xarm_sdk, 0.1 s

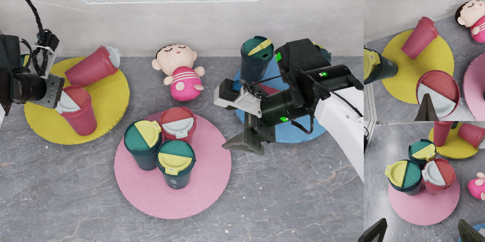R 359 -83 233, 6 74 -67, 100 -9 -1, 93. L 469 301 220, 59 -16 -79, -32 -95 -5, 0. Camera -4 -6 866, 51 3 -86, 1 -100 -2
right.set_servo_cartesian([358.6, -82.9, 233.3, -179.1, -47.8, 84.4])
right.set_gripper_position(842)
left.set_servo_cartesian([468.9, 301.4, 220.1, -176.6, -37.8, -20.6])
left.set_gripper_position(0)

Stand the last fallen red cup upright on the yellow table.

right.set_servo_cartesian([358.4, -82.8, 233.4, -179.0, -47.8, 84.3])
right.set_gripper_position(848)
left.set_servo_cartesian([487.1, 292.6, 220.4, -165.9, -30.0, -33.0])
